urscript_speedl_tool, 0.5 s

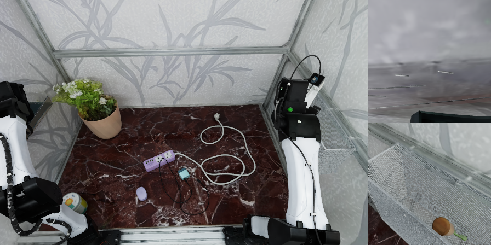R 385 460 458, 70 39 60, 66 -3 -76, 54. L -639 523 401, -82 57 3, 5 2 100, 91. Camera 896, -1 76 65, 100 1 0

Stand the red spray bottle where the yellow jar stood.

speedl(in_tool([0.000, 0.000, 0.000, 0.00, 0.00, 0.00]), a=5) # right
rq_move(101) # right
speedl(in_tool([0.001, 0.000, 0.000, 0.00, 0.00, -0.01]), a=5) # left
rq_move(0) # left
